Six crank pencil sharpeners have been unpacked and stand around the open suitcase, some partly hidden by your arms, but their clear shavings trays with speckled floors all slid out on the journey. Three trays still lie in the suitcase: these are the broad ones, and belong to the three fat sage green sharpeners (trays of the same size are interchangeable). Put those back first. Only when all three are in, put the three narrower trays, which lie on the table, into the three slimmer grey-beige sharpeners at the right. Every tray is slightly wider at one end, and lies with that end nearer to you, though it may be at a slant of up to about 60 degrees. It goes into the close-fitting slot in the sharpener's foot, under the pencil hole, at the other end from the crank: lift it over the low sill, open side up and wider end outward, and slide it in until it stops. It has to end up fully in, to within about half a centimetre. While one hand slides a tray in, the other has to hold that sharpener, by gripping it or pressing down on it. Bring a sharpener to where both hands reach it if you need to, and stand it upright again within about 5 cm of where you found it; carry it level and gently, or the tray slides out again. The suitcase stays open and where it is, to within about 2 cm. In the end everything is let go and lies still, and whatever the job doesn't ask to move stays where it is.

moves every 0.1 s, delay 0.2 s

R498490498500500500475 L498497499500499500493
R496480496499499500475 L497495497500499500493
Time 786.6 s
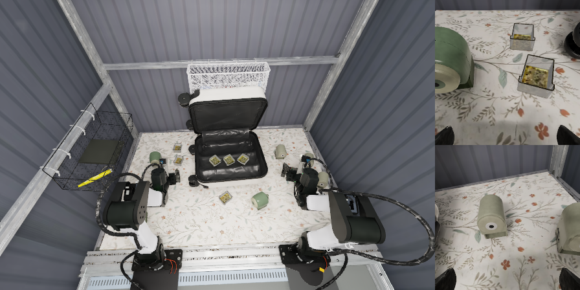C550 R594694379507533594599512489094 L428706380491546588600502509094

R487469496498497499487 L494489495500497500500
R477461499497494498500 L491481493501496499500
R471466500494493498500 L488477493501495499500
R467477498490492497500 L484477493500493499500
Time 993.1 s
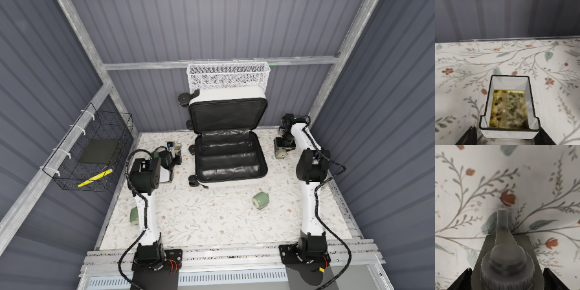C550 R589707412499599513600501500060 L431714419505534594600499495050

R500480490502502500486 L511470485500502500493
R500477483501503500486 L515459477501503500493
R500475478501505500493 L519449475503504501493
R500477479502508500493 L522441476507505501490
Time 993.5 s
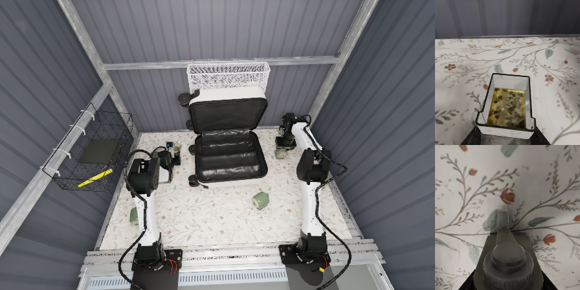C550 R589704411499599514600501500049 L431713416505537593600497496046

R499482477502510500493 L522435478510505502490
R499486476502511500490 L522435476512506501490
R499489475502512500490 L522439474512506501490
R498489476502512500490 L523443472511507501490
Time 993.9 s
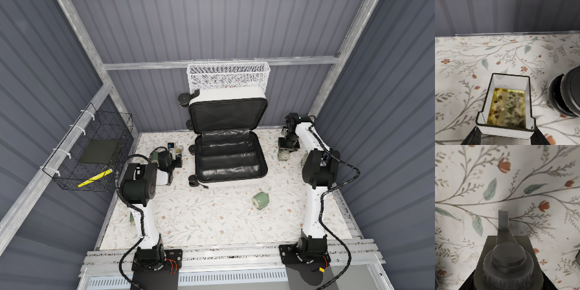C550 R589698402500599513600501494048 L437705407509540591600496492046

R498490476502513499490 L524445472511507501490
R497491477502513499490 L525446471511508501490
R496494476502513499490 L525448469511508501490
R496495476502513500490 L526451467510508501490
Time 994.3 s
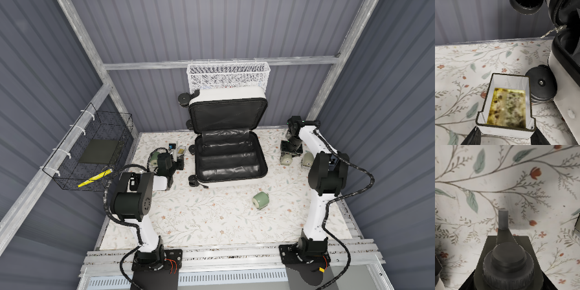C550 R589695393501599513599501483048 L444695397514539591599496486046

R497496485502510500490 L519460478510506501490
R497497486502510500490 L519463477510507501490
R497498484502510499490 L520466473509508501490
R496500476500512499490 L525464465509509501490
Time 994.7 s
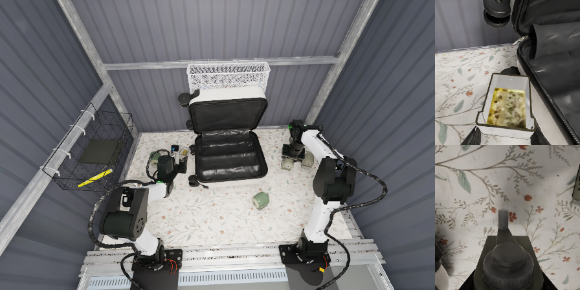C550 R589693385503599513597501474048 L450687389520536591598496480046

R496497474501512499490 L529459464511511500490
R497497476501513499490 L528461464511511500490
R497498476501513499490 L527468463509511500490
R498500485501510499490 L519475474508508501490
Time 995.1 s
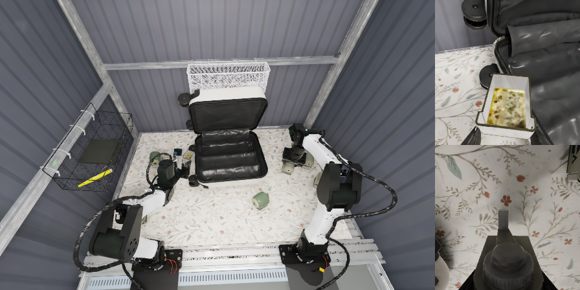C550 R588692377504599514593501464048 L458682378529535589596496471046

R498502484500510499490 L520477474508508500490
R498502482500511499490 L522478472508509500490
R497503476500512499490 L527477464508511500490
R498501482500510499490 L519475475509508500490
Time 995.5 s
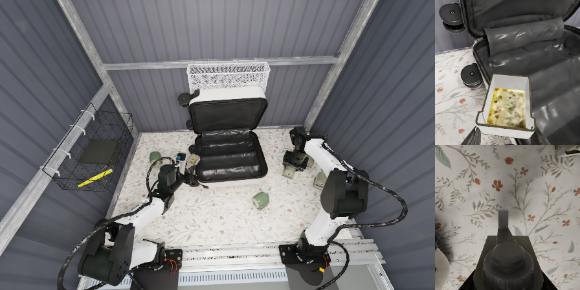C550 R588691372505599514590501456048 L463679371535534587593496464046

R498501483500510499490 L519478475509508499490
R498502481500511499490 L521484473508508499490
R497504474499512499490 L527485465508511499490
R498503481499509499490 L518481476508507499490
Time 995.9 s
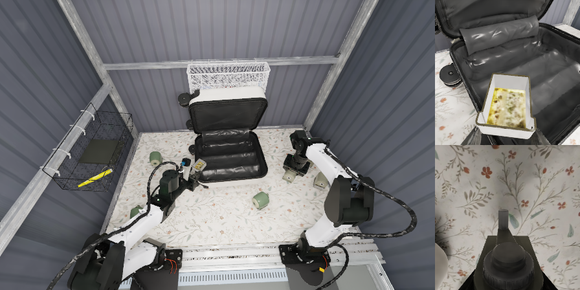C550 R587690365507599514585502447048 L472678360545534582588496453046

R499502482499510499490 L517481478509506498490
R499504479498511499490 L520485476508507498490
R497506472497512499490 L526487469508509498490
R498504479498509499490 L518485478508506498490
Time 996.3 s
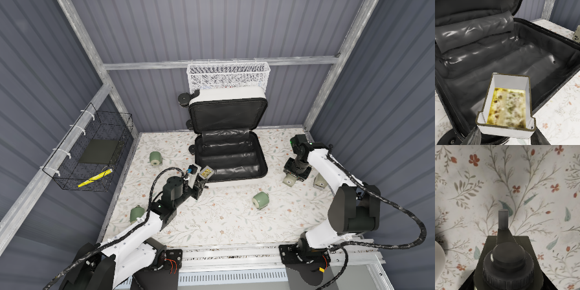C550 R586690359507599515580503440048 L480678351554535576582496443046

R498504479498510498490 L517486480508506497490
R499505477497511498490 L519488479508506497490
R498506472497512498490 L525490473508509496490
R499505478497510498490 L519485481509506495490
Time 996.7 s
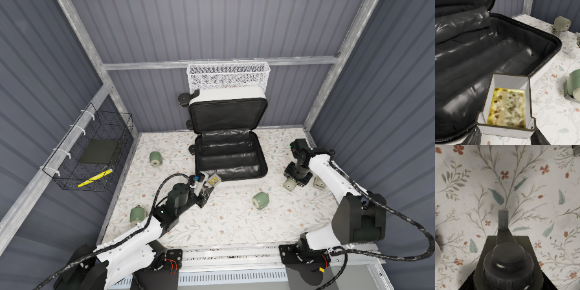C550 R585690353508599515574504433048 L488680342562536570576496435046

R499505478497510498490 L518484484509505494490
R499506476496511498490 L523483483510506493490
R499507470496512498490 L530485477510509493490
R500505477496510498490 L522483485509506493490
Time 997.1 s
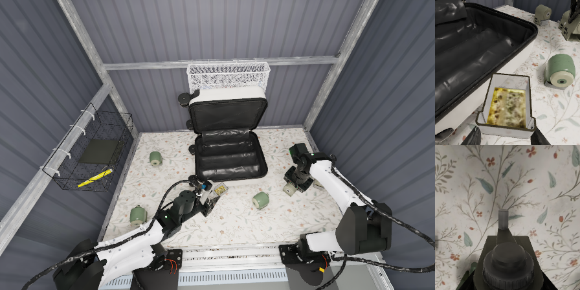C550 R584689347509599514568504427048 L495684334568539562569496427046

R500505477496511498490 L522482488509505491490
R499506476496511498490 L526482486510506490490
R498507469496512498490 L532488480509508491490
R500506475496510498490 L524483486509506490490
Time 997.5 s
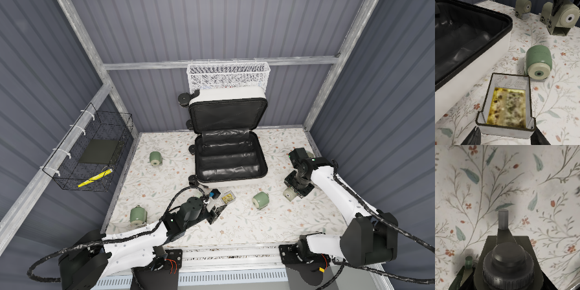C550 R583690341510599514561505421048 L503687326573540555561497421046

R500505476496511497490 L525479489509505489490
R499507475495512497490 L529479488509506488490
R498508469495513497490 L535485482508509489490
R501506475495510497490 L528479488508506488490
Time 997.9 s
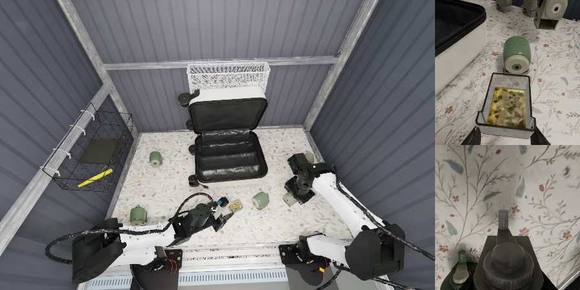C550 R581690334510599513554506416048 L510693320577542547553498415046

R501506475495511497490 L531474490508506485490
R499506474495512497490 L536472489508507484490
R497508469495513496490 L543478484508509485490
R500506475495511496490 L536470490508507485490
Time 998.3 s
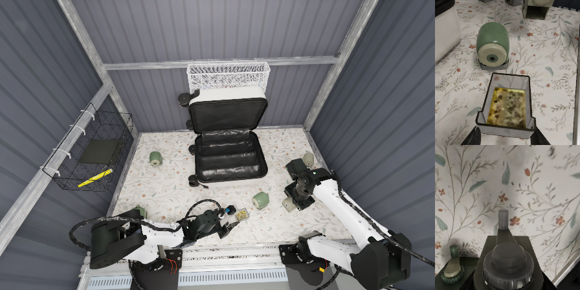C550 R579690328510599513547506412048 L517700313580545539545498411046

R500506474495512496490 L539467491508507483490
R500506474495512496490 L540468492507507483490
R498507473495512496490 L542475489506508485490
R500506475495512495490 L538476489506508486490
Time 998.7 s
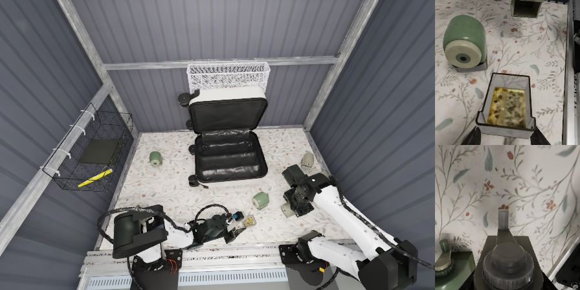C550 R576690322510599512540507409048 L525704309583545533538498408046

R503506481494510495490 L529468493506506485490
R504505485495508495490 L527467495507505485490
R504505487495506495490 L526468496507504486490
R502505487495505495490 L526471496507505487490
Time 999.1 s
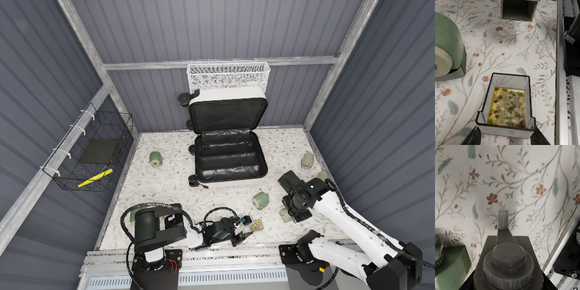C550 R574691317510599511533507406048 L532708306585545528533497406046

R503505488495504495490 L524471497506504487490
R503506489495504495490 L522470498506504487490
R504506489495504495490 L522470497506504487490
R504505489495503495490 L522470497506504487490
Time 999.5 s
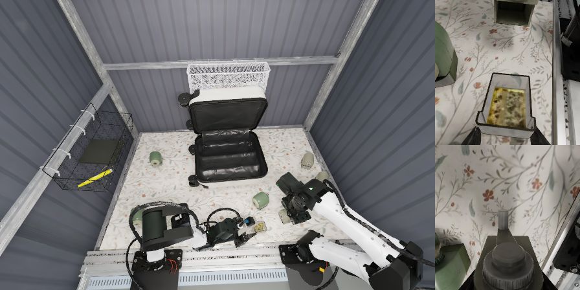C550 R573691315510599511530507405048 L535709306586544526531497405046

R504505489495503495490 L522470496507504487490
R504505490495503495490 L520470497507503488490
R505505491495502494490 L518468498507503488490
R506505491495502494490 L515467499507502488490
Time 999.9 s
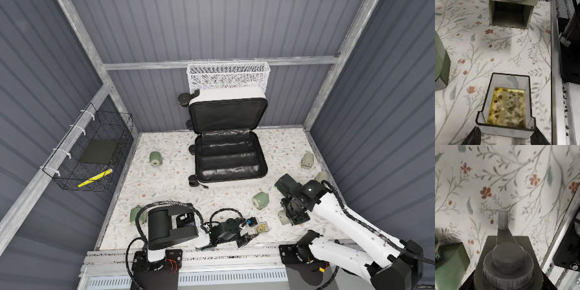C550 R572691314510599510528507404048 L538711305586544525529496404046

R507505492495501494490 L514468500506502488490
R508505492495501494490 L513469499506502488490
R508505493495501494490 L513468499506502488490
R507504494495501495490 L512470500506502489490
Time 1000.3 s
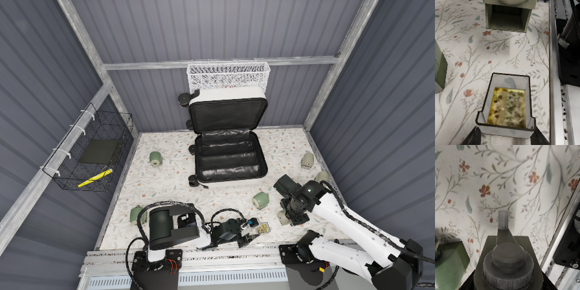C550 R571691314510599510527507404048 L539710305587543524529497404046

R505503496497501496490 L509475500504501491490
R504501498 L506480501503500493490
R502500499 L504486501502500495490
L502490501501500497490
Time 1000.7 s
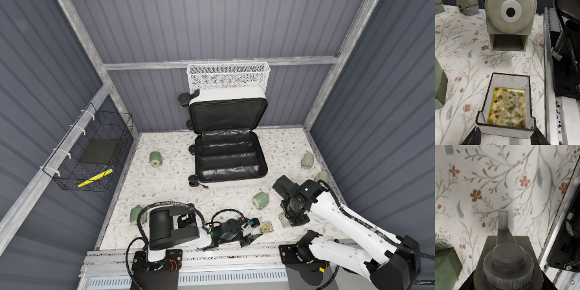C550 R573692312514599506527502404048 L542706305590537524527499404046

L501494501
L500498501
hold
L499503501
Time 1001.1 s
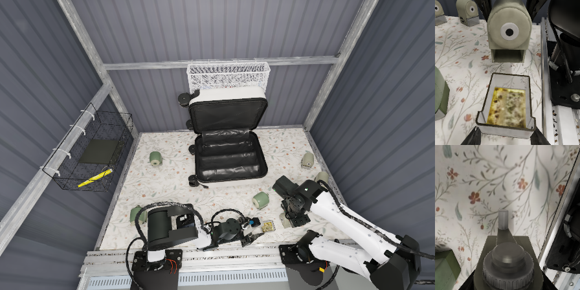C550 R573692312515599506526501404048 L543703305591533524526499403046

L499503501
L499503500
L499503500
L499503500
L499503500
L499503500
L499503500
L499502500
hold
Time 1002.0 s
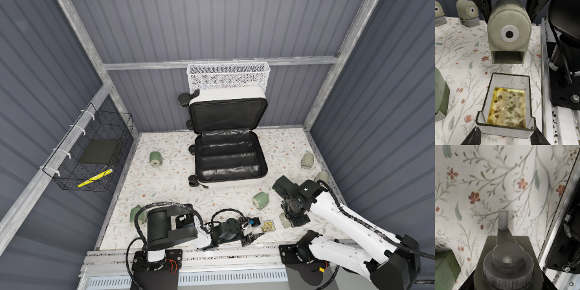C550 R573692312516599506526501404048 L543703305591533524526499403046

hold
R502500495500506500490 L504502500500500498490
R503500489501512500490 L508504501500500496490
R503500489500511500490 L513503502500500495490
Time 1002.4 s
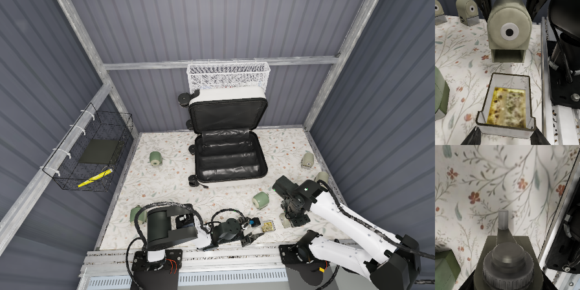C550 R573692312516599506526501403048 L543703304591533524526499403046

R504501491500508500490 L515503502500500496490
R504502494499505499490 L515499502500500496490
R503503496499503499490 L513497501500500496490
R503503496 L511500500
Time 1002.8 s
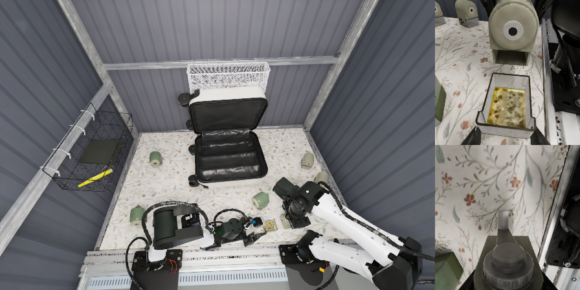C550 R573691310516599506518503402048 L546704305592531525526499403046

R502503497 L510504500
R502502497 L510505499500500499490
R501501498 L509506499
L505507498
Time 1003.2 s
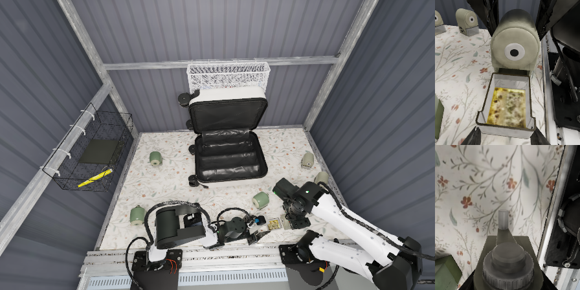C550 R574692310516599505516502401048 L549701306593528525526499403046

L503508499
L501508499
L501508499
L501508499
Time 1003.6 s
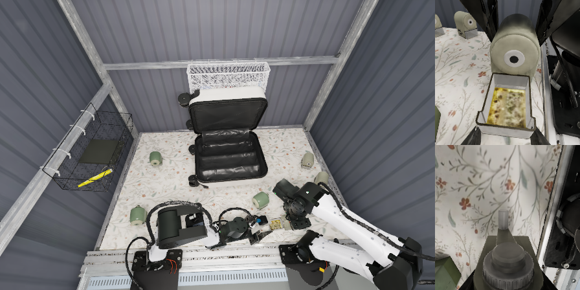C550 R574692309517598505516502401048 L551701306593527524526499403046

L501508499
L501507499
L501503499
hold
L501497500
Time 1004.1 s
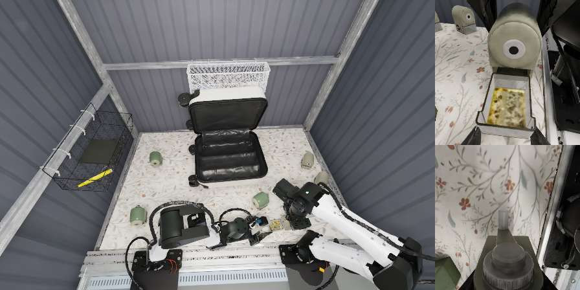C550 R574692309517598505516502401048 L551704306593529524525499403046

L500497501
hold
hold
hold
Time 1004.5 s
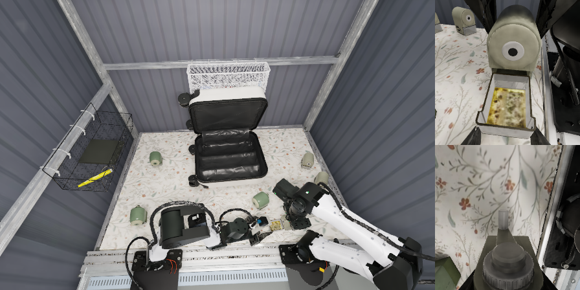C550 R574692309517598505516502401048 L552703306593528524526499403046

hold
L500497500500500499490
R500500501 L500495500
L500492500
R501500501 L501489500500500498490
R501500501500501499490 L501486500
R501500500 L501483500500500497490
L501483500500500497490
L501485500
L501487500
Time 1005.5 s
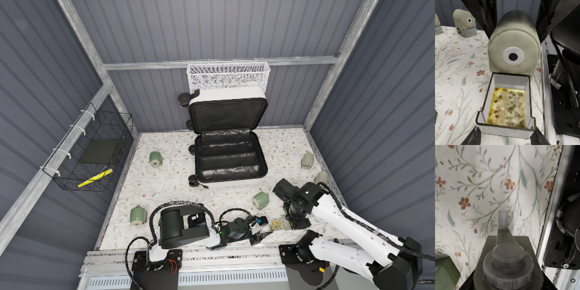C550 R574692309517598504516502401048 L552702306593527524526498403046

L502488500
L502489500
L505489500501500497490
L506490500501500496490
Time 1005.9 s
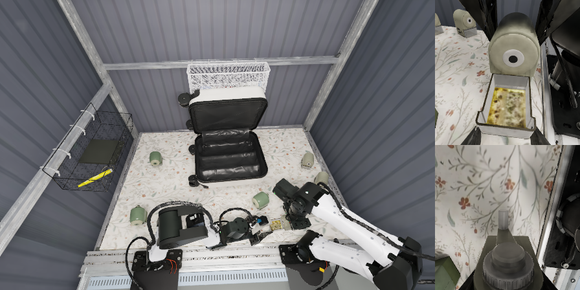C550 R574692309517598504516502401048 L552701306593528524526498403046

L508491501501500496490
L510492501501500496490
L512493501501500497490
L514494501501500497490
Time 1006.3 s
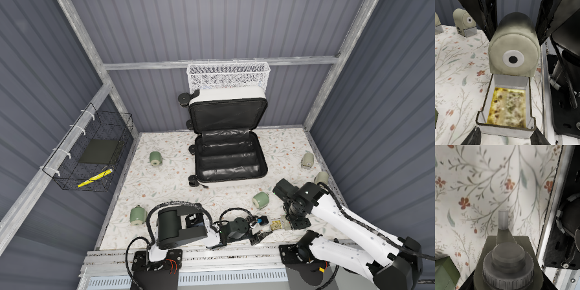C550 R574692309517598504516502401048 L552701306593528524526498403046

R500499501 L514495502
R500499502 L515497502501500498490
R499499503 L515497502
R497500503 L515497502501500499490
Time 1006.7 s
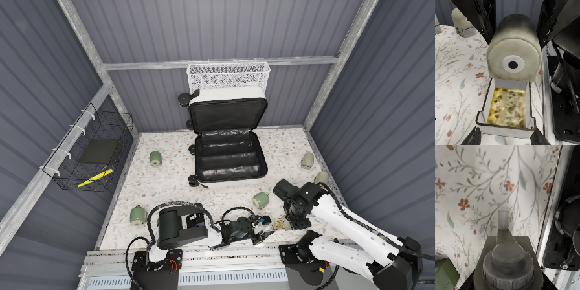C550 R574692309518598504516501401048 L554701306592529524526498403046

R496500503 L512498502
R496499503 L511498502
R496499503 L512498501
R496499503 L512498501
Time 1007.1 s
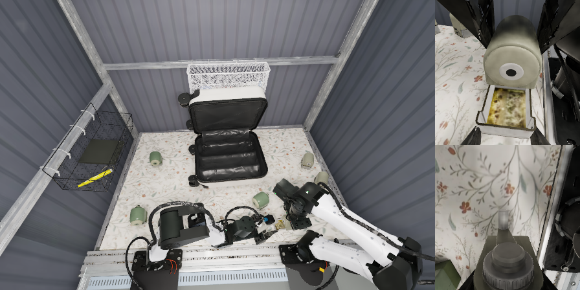C550 R575692309519598505516502401048 L557701306592530524526498403046

R496499503 L513498501
R496499502 L513498501
R496499502 L514498501501501497490
R497499500 L514499501
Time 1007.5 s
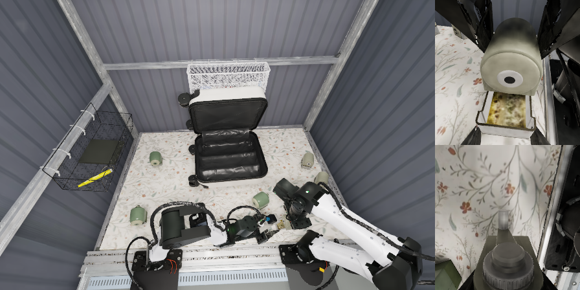C550 R575692310519598505515502401048 L559701307592531525526499404046

R498499499 L514499501
R498500498 L513499500
R499500498 L513499500
L514499500
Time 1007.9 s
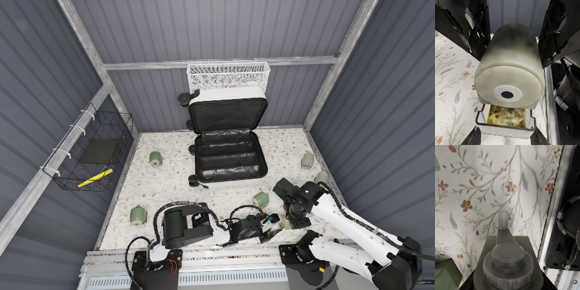C550 R575692310518598505515502401048 L562701308592530525527499404046

L512499500
R499500498 L510499499
R497501499 L508499499
R497501499 L508499499
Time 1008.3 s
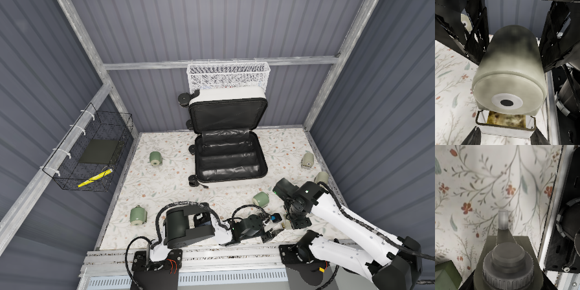C550 R575692310520598505515502401048 L564700308592530525526499404046

R497501499 L508499500
R497501499 L508499500
R496501499 L506499500
R496501499 L505499500
R495501499 L505499500
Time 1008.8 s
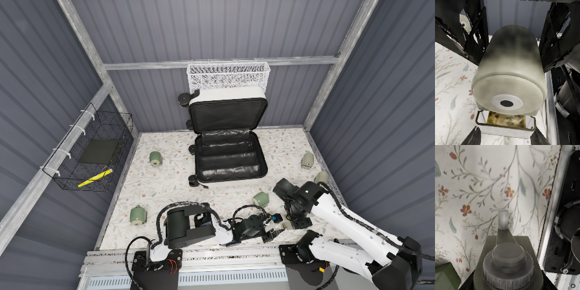C550 R576692310521598505515502401048 L564700308592530524526499403046

R495501499 L504499500
R495501499 L504499501
R498501500499500501490 L503499500500500497490
R500500502498500499490 L502499500500500495490
R500500502 L502499500501500495490
L503499500500500496490
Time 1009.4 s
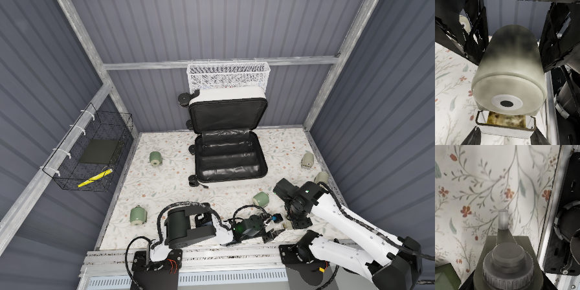C550 R576692310521598505515502401048 L565700308592529524526498403046

R498499502 L503498500501500497490
R498499502 L505497501501500497490
R498498502 L506497501501500497490
R498499502 L507496501501500497490
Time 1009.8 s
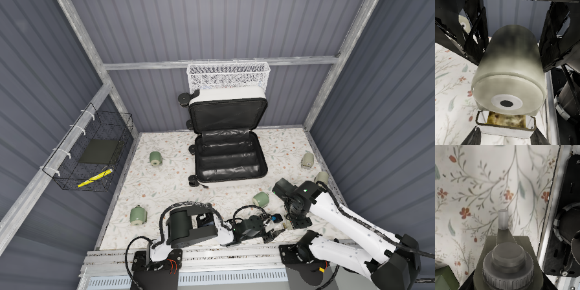C550 R577692310523597504516500401048 L565701308593528525526497404046

R497499502 L507496501
R497499501 L507497501
R496499501 L507497501
R496499500 L507497501
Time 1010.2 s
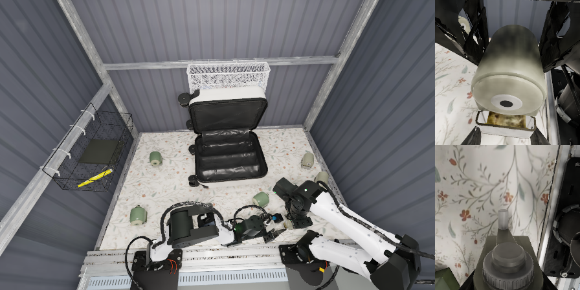C550 R577692310524597503515500401048 L566701308593528525526497404046

R495499500 L506497500
R494499500500500503490 L505497500
R494500500500500503490 L504497500
R494500500500500503490 L504497500
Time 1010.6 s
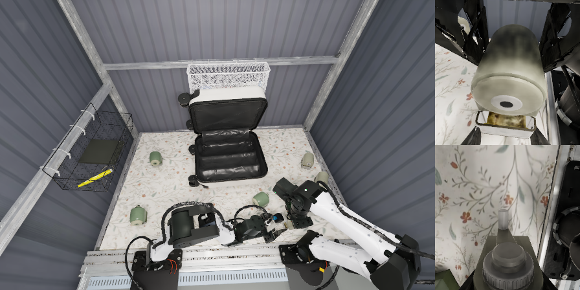C550 R578692310525597504515500401048 L567701308593527525526497404046

R494500500500499503490 L504497500
R494500500500499503490 L504497500
R494500500500500503490 L504497500
R497500501499499501490 L503498500501500496490
R500500502499499499490 L502499500501500493490
L501499501501500493490
L502498500501500495490
R498499501 L502497500500500497490
R502499501 L503497500
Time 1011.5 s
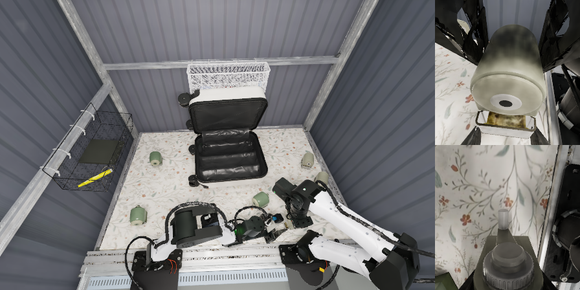C550 R578692310526597503515499401048 L567701308594524525527497404046

R503499500 L505497500
R503500500 L505498500
R503500499 L505498499
L504498499
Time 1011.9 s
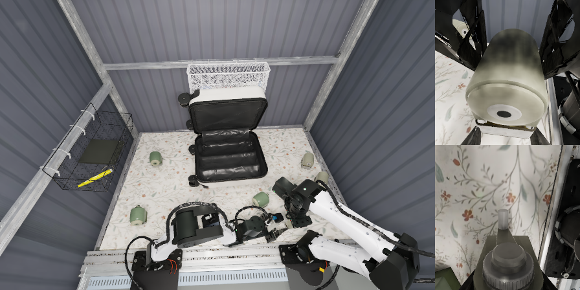C550 R577692311524597504516500401048 L568701309594523526528496404046

L504498499
L503498499
L503499499
L502499499
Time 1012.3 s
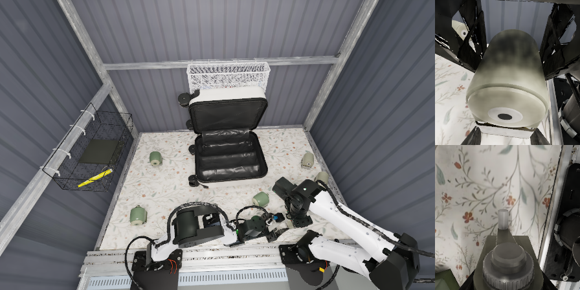C550 R578692311526597504517500401048 L569701309594522526528496404046

L502499499
L502499499
L502499499
L502499499
R498501499
R498501500
R498501500
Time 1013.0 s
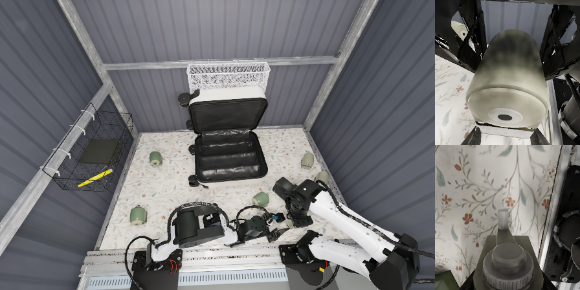C550 R578692311526596504517500401048 L570701309594522526527496404046

R499501500 L498499499
R501501500 L496500499
L496500499
L496500499
L496500499
L496500499
L496500499
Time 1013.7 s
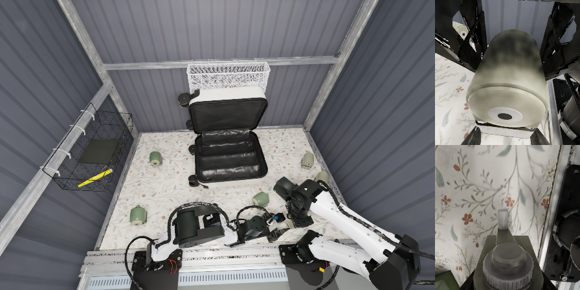C550 R579691311526597504516500401048 L570701309594522526527496404046

L496500499
L497500500
L498500500
hold
hold
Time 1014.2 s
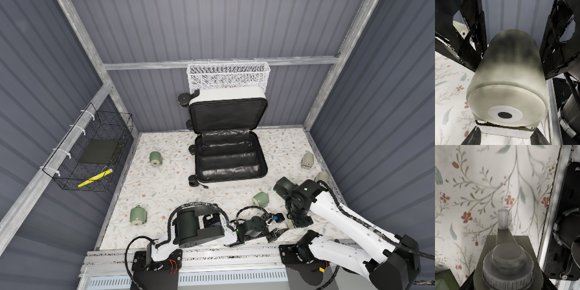C550 R578692311525597503516499401048 L569701309594522526527496404046

R502499501
R502499501
R502499501
R502499501
R502499501
L500499500500500500526
L500499499500500500526
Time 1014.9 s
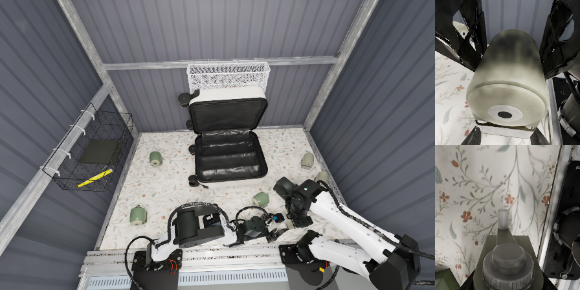C550 R578692310524597503516499401048 L569701309594522526527496404046

R502499500 L499501500500500501517
R505499498 L498506500
R505499498 L491503499499500503500
R505499498 L485500498499500503500
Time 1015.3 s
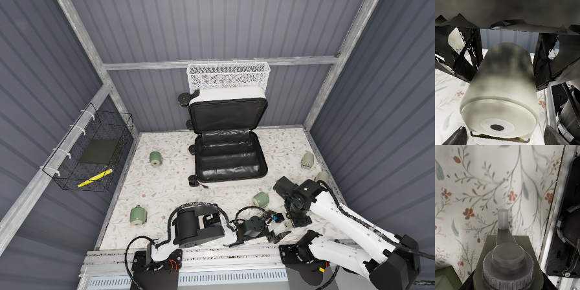C550 R577692311522597504516500401048 L569699308595518526527497404070

R505499498 L475494497499500503500
R505499498 L473492497
R504499499 L474492497
R503499500 L478495498
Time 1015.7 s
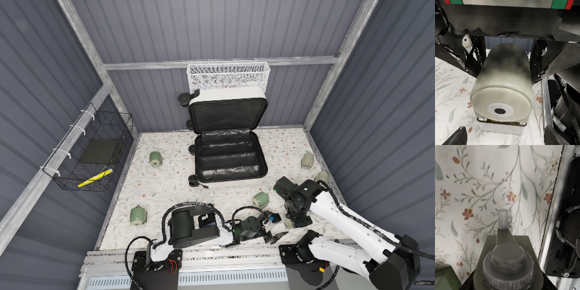C550 R577692311523597504516500401048 L565697307595519525526497403070

L485502499499499503500
L487505500499499504500
L488507501499499504500
L487506501499499504500
